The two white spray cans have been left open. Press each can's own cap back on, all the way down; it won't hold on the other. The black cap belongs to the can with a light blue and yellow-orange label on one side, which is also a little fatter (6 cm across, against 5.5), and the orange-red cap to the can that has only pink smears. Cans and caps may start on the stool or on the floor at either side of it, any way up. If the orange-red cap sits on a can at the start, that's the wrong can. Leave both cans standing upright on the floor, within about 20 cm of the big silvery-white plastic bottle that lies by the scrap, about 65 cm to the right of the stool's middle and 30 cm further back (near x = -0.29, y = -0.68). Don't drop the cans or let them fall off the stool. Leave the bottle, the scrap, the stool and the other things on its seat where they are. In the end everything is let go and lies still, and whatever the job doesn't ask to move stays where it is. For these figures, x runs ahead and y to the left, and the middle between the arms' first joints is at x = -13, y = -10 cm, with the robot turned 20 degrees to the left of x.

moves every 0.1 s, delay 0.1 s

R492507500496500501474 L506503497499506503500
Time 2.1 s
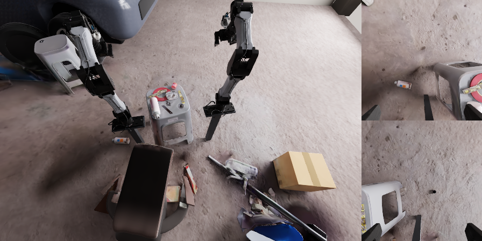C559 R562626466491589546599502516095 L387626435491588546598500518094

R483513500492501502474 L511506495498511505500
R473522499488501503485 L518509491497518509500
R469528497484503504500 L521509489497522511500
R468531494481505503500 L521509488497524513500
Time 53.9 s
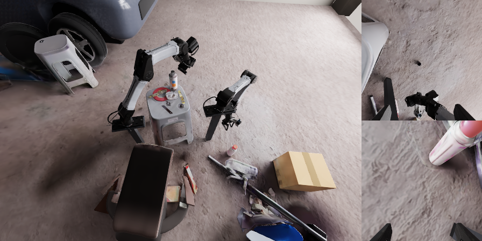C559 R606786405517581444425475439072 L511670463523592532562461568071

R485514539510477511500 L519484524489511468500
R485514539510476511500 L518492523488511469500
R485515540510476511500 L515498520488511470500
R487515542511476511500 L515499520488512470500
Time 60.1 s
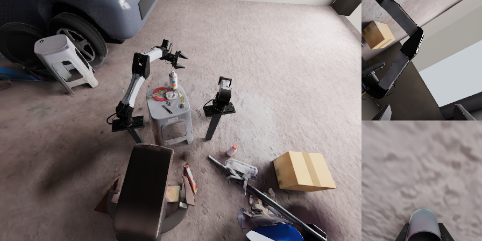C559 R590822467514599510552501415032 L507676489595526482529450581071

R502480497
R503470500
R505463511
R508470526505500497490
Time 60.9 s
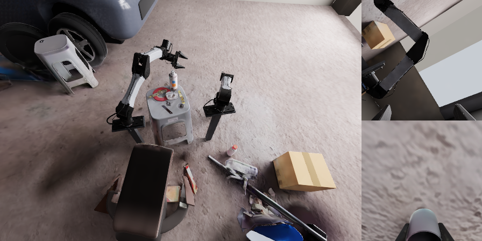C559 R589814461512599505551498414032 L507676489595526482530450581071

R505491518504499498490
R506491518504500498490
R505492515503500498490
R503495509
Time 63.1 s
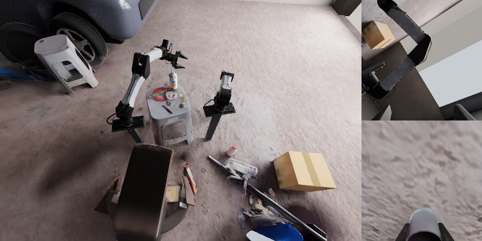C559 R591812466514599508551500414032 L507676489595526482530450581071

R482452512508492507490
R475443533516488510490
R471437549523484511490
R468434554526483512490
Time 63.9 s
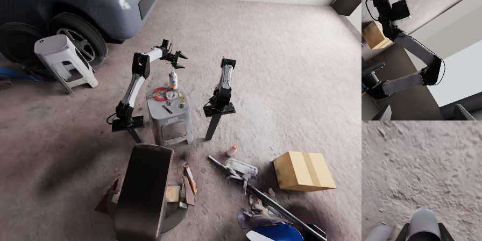C559 R574781469493596527565525428032 L507676489595526482530450581071

R460425536527482514490
R459424536528482514490
R458423535529483515490
R458422532529483515490
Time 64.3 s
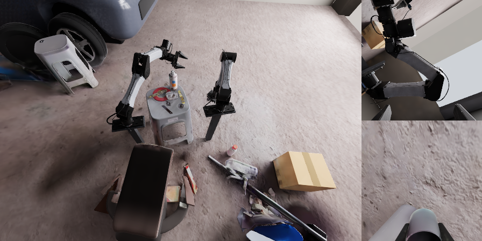C559 R562761473476588542570546445032 L507676489595526482530450581071

R458420531529483515490
R470439527523487511490
R469438526523487512490
R467435523523487513490
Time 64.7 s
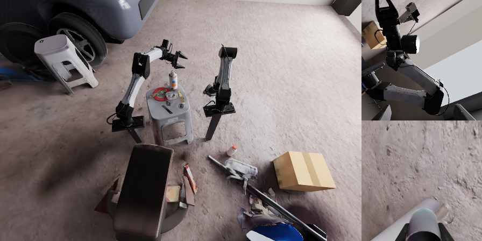C559 R551742478459574554569564466032 L507676489595526482530450581071

R461423522526486515490
R469437520522488512490
R469435519522488512490
R468431519523488512490
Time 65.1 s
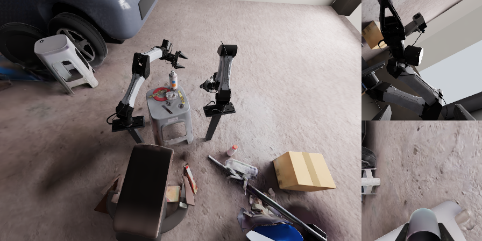C559 R543728480447561559564574481032 L507676489595526482530450581071

R462420517526486513490
R471434515522488511490
R472433513522488511490
R470431510522487512490
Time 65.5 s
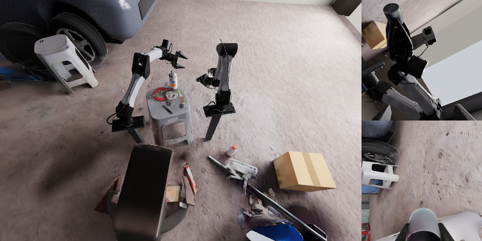C559 R534711484435544562557582501032 L507676489595526482530450581071

R464420509525485513490
R471433507522488510490
R475437505521489509490
R476440504520490509490
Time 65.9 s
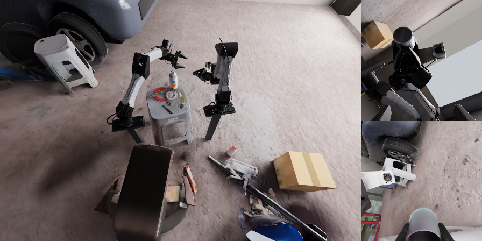C559 R526697486426529561549585518032 L507676489595526482529450581071

R476440503519490508490
R477438504520490508490
R485450505517492506490
R491463504514495504490
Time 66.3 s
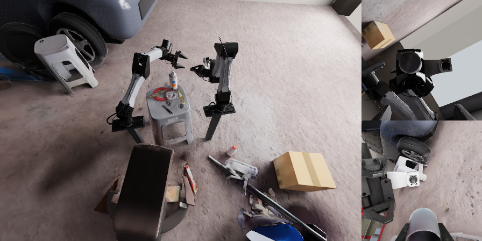C559 R519686486421519558542586529032 L507676489595526482530450581071

R495473502511496503490
R496476501510496502490
R496476501510496502490
R496477502510497502490
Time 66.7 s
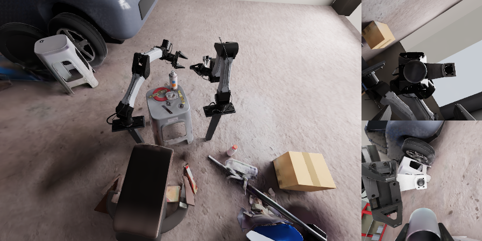C559 R519683487420516557540586531032 L507676489595526482530450581071

R497479502510497501490
R498484502508498501490
R499491501504499500490
R500497501
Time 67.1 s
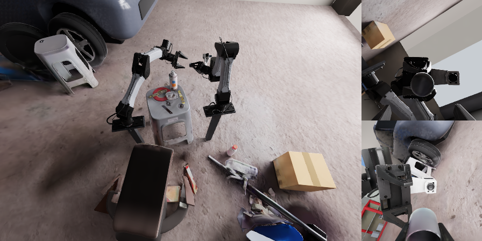C559 R518678487418510556537584540032 L507676489595526482530450581071

hold
R501503501
R501504500
R501504500
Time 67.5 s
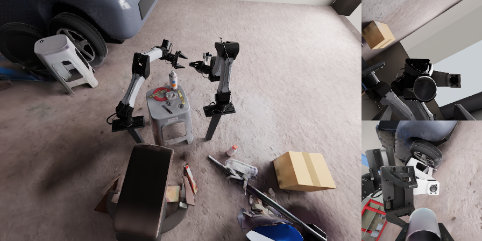C559 R518677487418509556537584541032 L507676489595526482530450581071

R501504500
R500504500
R500503500
R501502500
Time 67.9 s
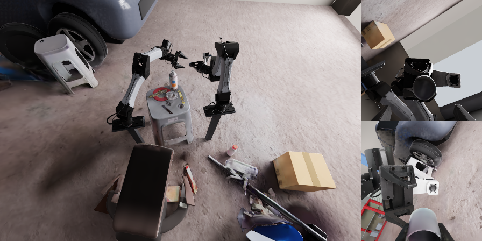C559 R518677487418510556537584540032 L507676489595526482530450581071

hold
hold
hold
hold
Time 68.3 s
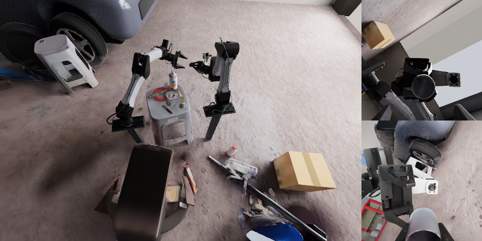C559 R518678487418510556537584540032 L507676489595526482530450581071

L506500499
L513501497
L518503497
L521505497
L521507495
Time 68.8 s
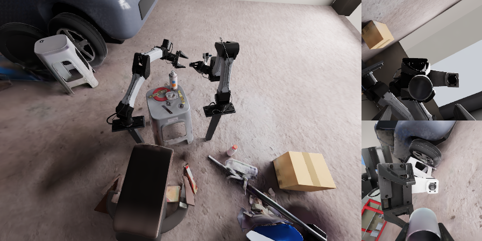C559 R518678487418510556537584540032 L510675489595526482529449581071

L518509496
L514510499
L510511500
L509511500
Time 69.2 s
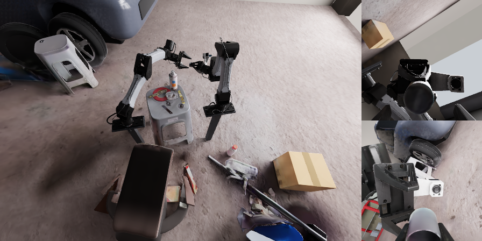C559 R518678487418510556537584540032 L515676488595526482529450581071

L510508499
L511506499
L510506498
L508506499
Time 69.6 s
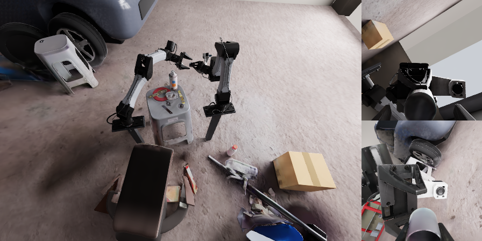C559 R518678487418510556537584540032 L516677488595526482529450582071

L507504500
L505504501
L504503501
L504502500
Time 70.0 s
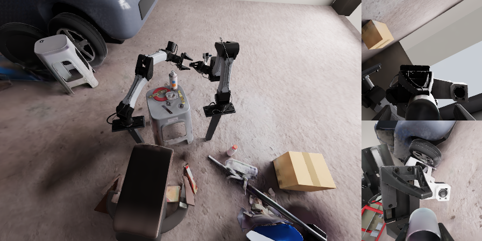C559 R518678487418510556537584540032 L517678487595526482529451582071

L504500500
L504500500502500500460
L503500500502500500460
L502500500501500500460
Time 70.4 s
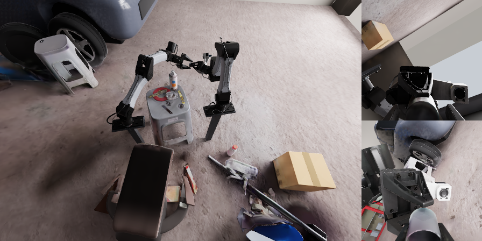C559 R518678487418510556538584540032 L518678487595527482529450582033

L501500501501500500467
L501500501501500500468
L501500501501500500468
L501500500501499500468
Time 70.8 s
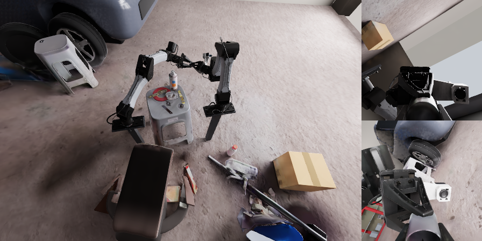C559 R518678487418510557538584540032 L518678487595526482529450582032

hold
hold
hold
R499498500
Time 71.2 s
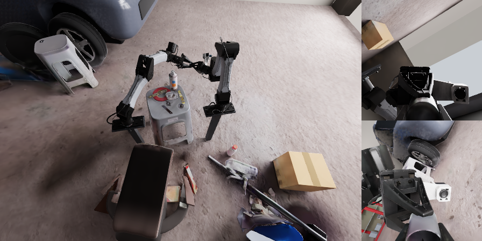C559 R518678487418511557539583539032 L518679487595526482529450582032

R499498500 L500498500
R499497500 L500497500
R498497501 L500497500
R499497501 L500497501
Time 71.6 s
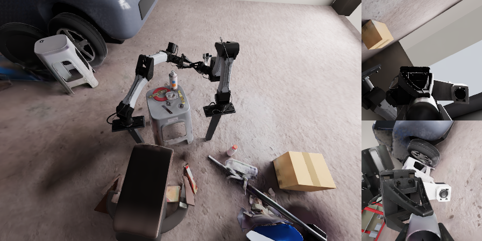C559 R518679487418511556539584539032 L518679487595526482529451582032

R499497501 L500497501
R499497501 L500497501
R499497501 L500497501
R499498501 L500498501
R499498501
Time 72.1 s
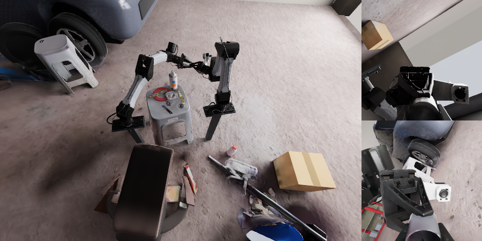C559 R518678487418511556538584540032 L518679487595526482529450582032

hold
hold
hold
R499499501501500501536
R499499501501500500536
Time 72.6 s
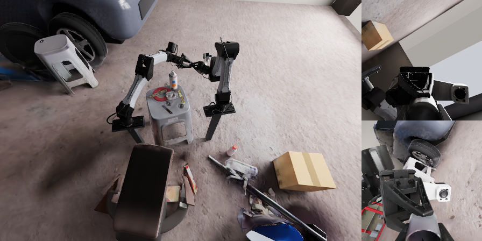C559 R518678487418511556538584539033 L518679487595527483529450582032

R499500501501500500531
R501505499 L500497497498503498490
R502508499 L498496497498503498490
R502508499 L498497497497503498490
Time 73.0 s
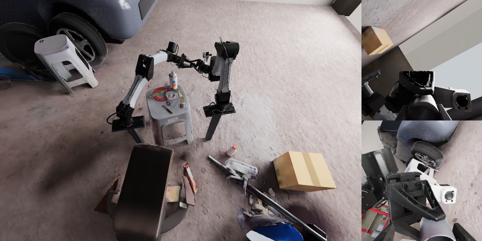C559 R517676488418508556536584541066 L519678488595529486528448580032

R502508499 L497505496495502499490
R509507494498500498505 L489509500495502500490
R517506489498500499505 L483511505496501500490
R524505488494503498500 L477510506501501503490
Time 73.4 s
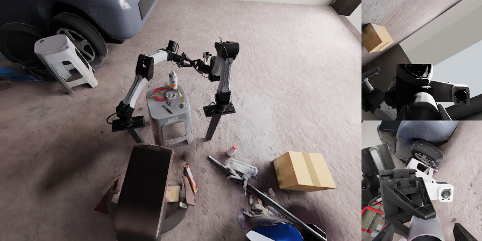C559 R519677487418509556537584541071 L519676487595527482530448580032

R528500491493505497500 L470508507505500506490
R517495503490509494500 L475502498511500510490
R506499513486511492500 L484497487515501514490
R500506519480514489500 L490490477519502518490
